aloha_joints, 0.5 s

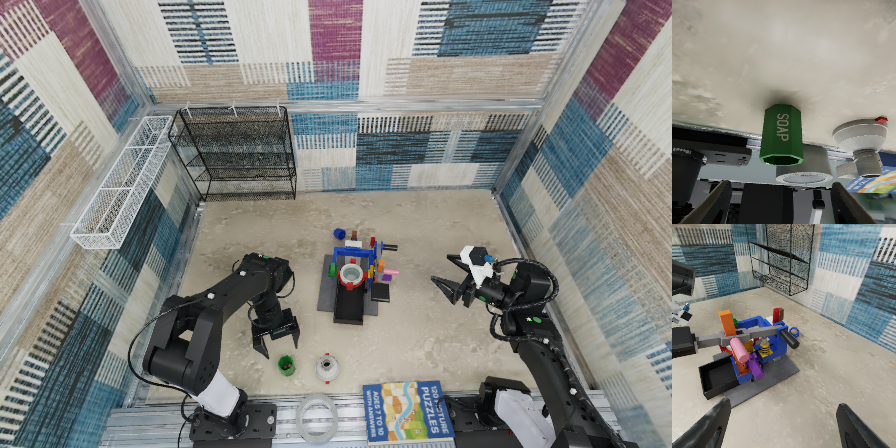R joints -11 50 27 2 -57 -19, 280 -214 223, 66 73 -21, 74 -67 -1, 73. L joints -21 92 58 -78 18 -35, 146 194 83, -47 -15 -87, 31 -95 0, 68. Camera -112 48 915, 62 0 -79, -3 -100 -2
[-0.362, 1.614, 1.010, -1.369, 0.320, -0.616, 0.74, -0.192, 0.873, 0.471, 0.034, -0.999, -0.326, 0.80]

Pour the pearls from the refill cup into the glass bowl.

[-0.401, 1.624, 0.899, -1.259, 0.331, -0.630, 0.74, -0.192, 0.873, 0.471, 0.034, -0.999, -0.326, 0.80]
